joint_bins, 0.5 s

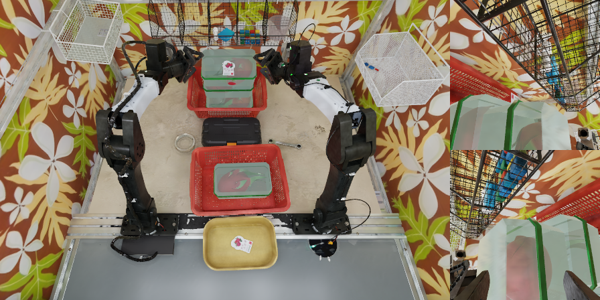R joints 13 110 92 -4 -27 60, 536 -99 265, 69 63 -34, -1 -47 -88, 68. L joints -7 111 94 -7 34 -56, 545 140 268, 68 -66 -33, -2 -47 88, 74. Camera -185 27 887, 49 1 -87, 0 -100 -1

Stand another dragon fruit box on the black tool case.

135 131 130 130 133 130 186 120 129 126 133 121 124 199
